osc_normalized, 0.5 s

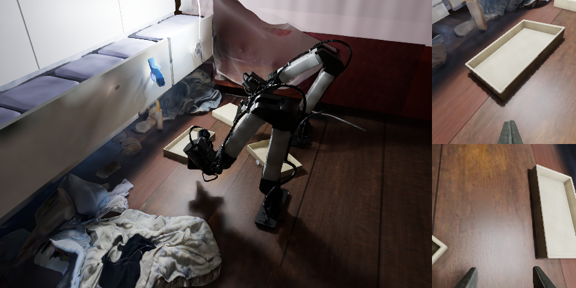R 252 -88 104, 33 69 -64, 92 -10 38, 50. L 329 185 87, 63 -67 -40, -77 -60 -21, 0. Camera -162 1102 851, 34 -76 -56, -91 -40 0

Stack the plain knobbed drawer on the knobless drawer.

[-0.340, 0.023, -0.011, -0.223, 0.076, 0.238, -0.07, -0.141, 0.024, 0.050, 0.058, -0.029, -0.084, 1.00]
